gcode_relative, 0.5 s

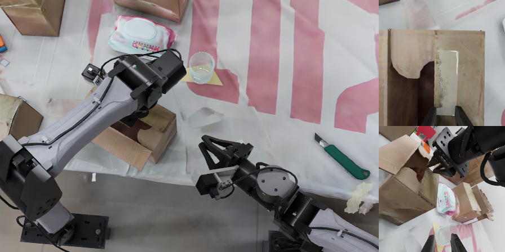R 201 -21 195, 59 79 -18, 57 -25 78, 19. L 293 176 157, 22 36 -90, 90 -43 5, 22. Camera -5 10 978, 30 1 -96, 8 -100 2

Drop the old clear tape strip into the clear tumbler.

T1 G91 G1 X0.0 Y0.0 Z0.0 A0.0 B0.0 C0.0 S20.3
T2 G91 G1 X2.1 Y1.9 Z13.9 A-11.0 B6.2 C-0.7 S18.9
